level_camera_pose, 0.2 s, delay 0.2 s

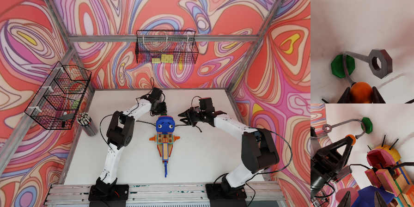R 160 753 496, -73 59 34, 39 77 -51, 32. L 64 815 586, 48 83 29, 87 -49 -6, 29. Camera 891, 0 78 63, 100 0 0
R540688374427559534539577449032 L516704397548583529587451494029

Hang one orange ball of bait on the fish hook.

L516703397549582530587451493026
